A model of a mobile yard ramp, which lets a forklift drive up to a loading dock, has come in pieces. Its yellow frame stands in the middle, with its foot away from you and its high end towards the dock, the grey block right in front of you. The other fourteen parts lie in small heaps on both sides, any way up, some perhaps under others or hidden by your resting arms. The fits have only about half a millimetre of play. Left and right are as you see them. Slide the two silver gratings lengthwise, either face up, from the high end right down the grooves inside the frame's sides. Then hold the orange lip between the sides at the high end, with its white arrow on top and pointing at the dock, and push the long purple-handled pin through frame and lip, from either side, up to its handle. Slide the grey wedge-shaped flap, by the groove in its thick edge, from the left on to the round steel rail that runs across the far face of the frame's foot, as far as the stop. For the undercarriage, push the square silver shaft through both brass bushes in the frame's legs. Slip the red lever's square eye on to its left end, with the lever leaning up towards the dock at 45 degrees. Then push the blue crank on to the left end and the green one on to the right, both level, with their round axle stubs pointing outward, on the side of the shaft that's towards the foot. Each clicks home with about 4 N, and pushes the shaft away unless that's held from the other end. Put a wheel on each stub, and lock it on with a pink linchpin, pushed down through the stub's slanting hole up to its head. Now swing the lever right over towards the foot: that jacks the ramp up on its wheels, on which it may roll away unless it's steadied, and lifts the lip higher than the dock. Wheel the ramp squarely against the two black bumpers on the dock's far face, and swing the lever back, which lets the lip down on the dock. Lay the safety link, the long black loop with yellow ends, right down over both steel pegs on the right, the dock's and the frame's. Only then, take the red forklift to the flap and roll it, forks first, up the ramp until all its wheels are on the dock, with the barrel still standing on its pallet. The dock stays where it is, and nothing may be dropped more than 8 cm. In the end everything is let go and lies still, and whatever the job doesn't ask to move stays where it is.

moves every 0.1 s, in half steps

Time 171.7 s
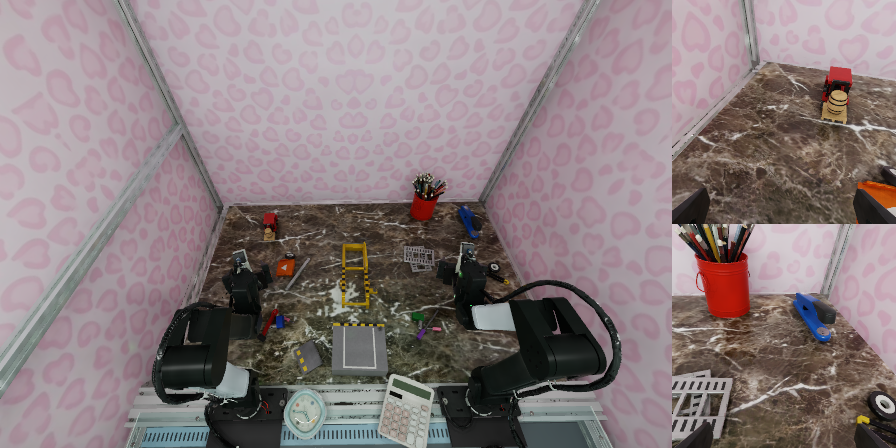C549 R599696379528534590596488474092 L423694374469530590595500533091

R494494493492498502500 L509496496494502499500
R489486488486496503500 L518490490487504499500
R481472478475494507500 L531478483479508496500
R474458475468492511500 L543468480472510496500
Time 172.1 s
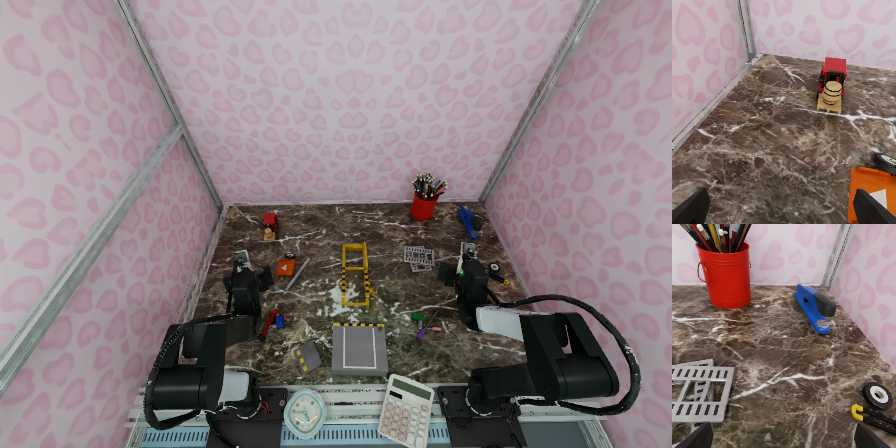C549 R598693376527540588596488476092 L426692372472535589595501530091

R466456466456490514500 L552466476462510494500
R464470455444490514500 L557476469451512492500
R463488441434488514500 L556488457443510492500
R462494430429488513500 L554496447437510493500
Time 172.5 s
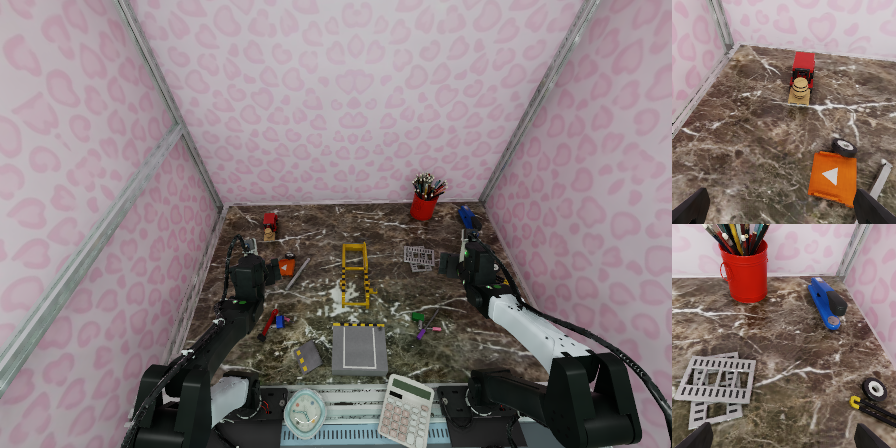C549 R593683373519557580598490484092 L436683370481550585598501521091

R463492422427488514500 L555498441435512494500
R462484420430488515500 L554492439435512494500
R462478420432488515500 L556488437437512493500
R462482418430488515500 L558488436437512493500
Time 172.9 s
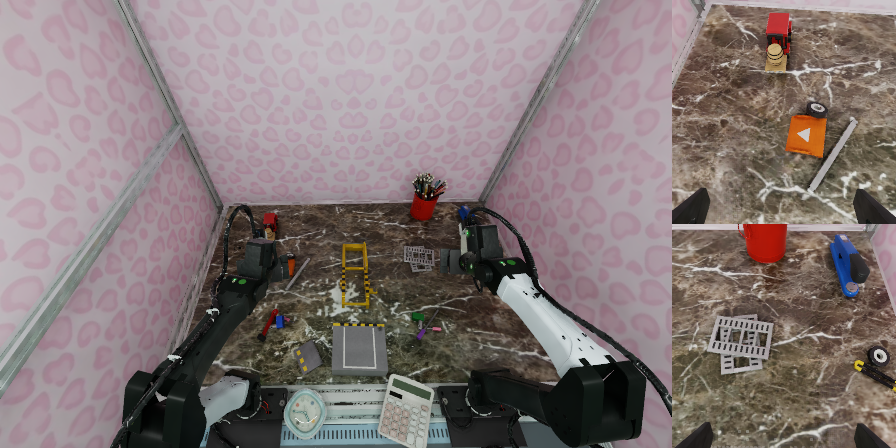C549 R588676367510578562599493492092 L445678365488570570599503513091

R463484416432488515500 L559490432437514493500
R466482417436490514500 L556488430437512493500
R474488426447492510500 L548488436445510493500
R478494437459494507500 L535492443456508495500
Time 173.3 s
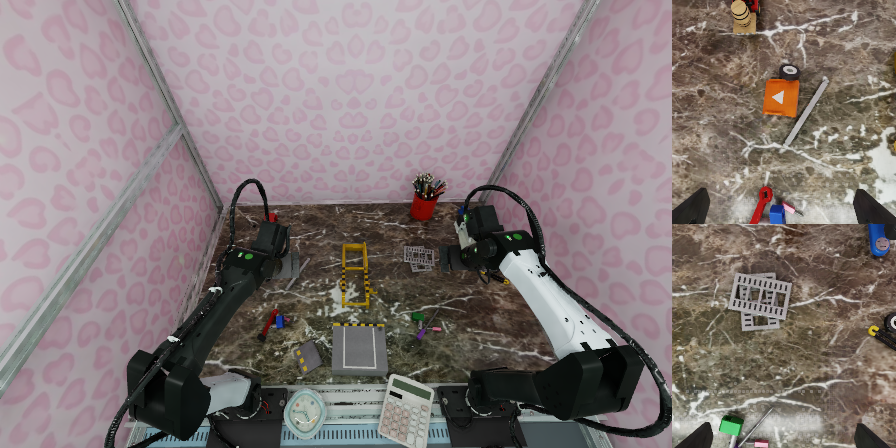C549 R584671360503591541600497499092 L454674360495585552600502505091

R485500448468496505500 L524498450465504497500
R490496461477498505500 L517498457471504498500
R490492473482498504500 L516494470477502497500
R492494481488500503500 L515490474481502498500
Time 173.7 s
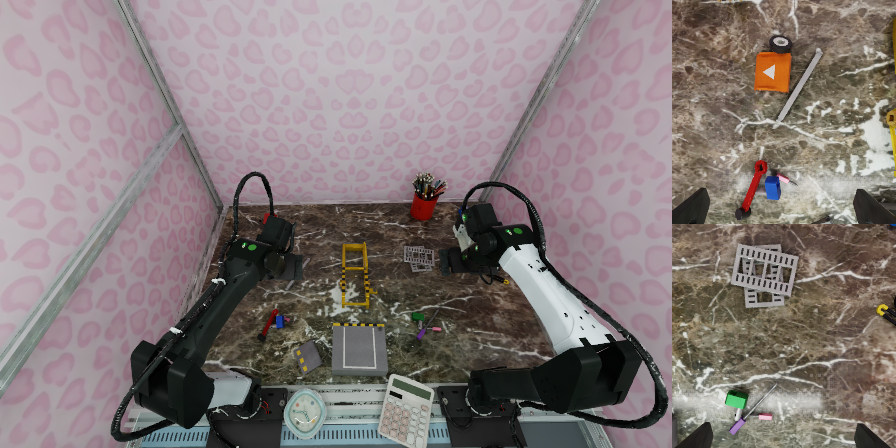C549 R583671355501595532600499500092 L457673356497591541600502503091

R495496485490500502500 L516488478483502498500
R495496487492500502500 L518488478483504498500
R496496491494500501500 L516488480485504497500
R496494493 L513492483487502499500
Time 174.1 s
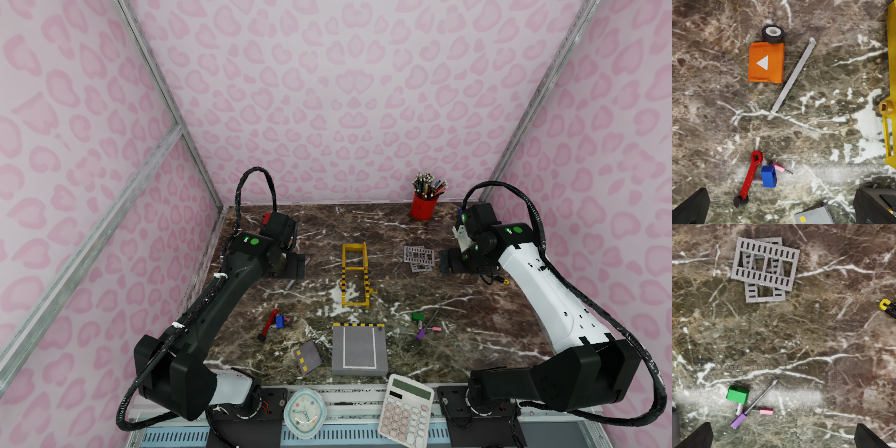C549 R582671354501595530600499500092 L459672354498593536600501501091

R497496495 L507494484491500498500
R497498495 L505496487494500499500
R499500496 L504496489
L504494491
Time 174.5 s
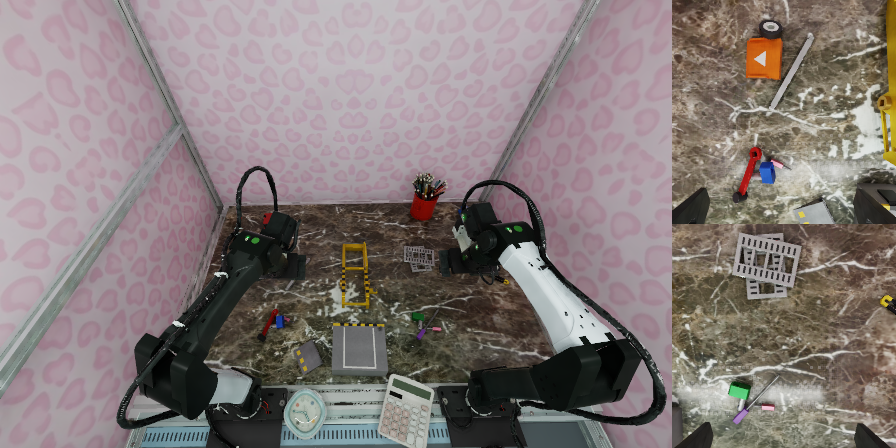C549 R582671354501596529600499500092 L459672354499594535600501501091

L502494491
L503494493
L501496496
hold
